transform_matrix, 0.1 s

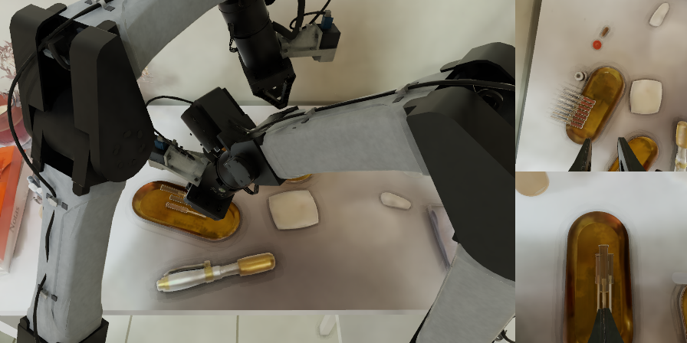R 268 102 69, 26 51 -82, 94 -32 10, 2. L 385 -38 186, 7 -32 -94, -97 -23 0, 25. Camera -81 -2 573, 62 0 -78, 0 -100 0
right matrix: 0.216 0.941 0.260 0.268 0.795 -0.324 0.513 0.102 0.566 0.095 -0.819 0.069; gripper: 0.002
left matrix: 0.221 -0.973 0.074 0.385 -0.917 -0.233 -0.323 -0.038 0.332 0.004 -0.943 0.186; gripper: 0.025

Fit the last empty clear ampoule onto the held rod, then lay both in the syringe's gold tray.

right matrix: 0.268 0.944 0.193 0.257 0.804 -0.330 0.495 0.115 0.531 0.023 -0.847 0.049; gripper: 0.000
left matrix: 0.221 -0.973 0.074 0.384 -0.917 -0.233 -0.323 -0.038 0.332 0.004 -0.943 0.186; gripper: 0.026
